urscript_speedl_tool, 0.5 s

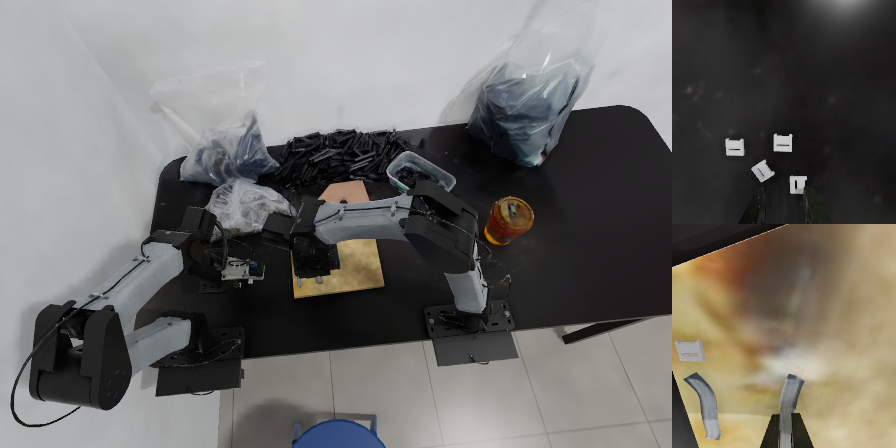R -56 822 312, 0 100 1, 99 0 16, 9. L -258 830 296, 28 96 7, -1 8 -100, 25. Camera 854, -1 88 48, 100 2 0

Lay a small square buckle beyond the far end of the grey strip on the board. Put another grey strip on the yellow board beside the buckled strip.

speedl(in_tool([0.001, 0.000, 0.000, 0.00, 0.00, 0.00]), a=5) # right
rq_move(255) # right
speedl(in_tool([0.000, 0.000, 0.000, 0.00, 0.00, 0.00]), a=5) # left
rq_move(186) # left
